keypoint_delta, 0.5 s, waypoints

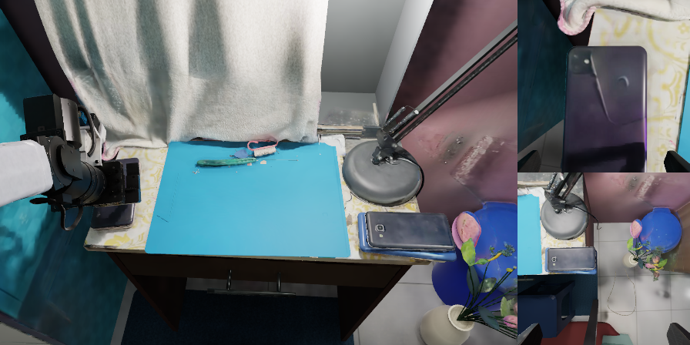R 332 262 209, 5 89 46, 100 -2 -7, 95. L -269 539 351, -5 89 44, 99 -1 12, 95. Camera 581, -1 81 59, 100 1 0

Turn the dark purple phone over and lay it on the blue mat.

L498520502501497504501498505
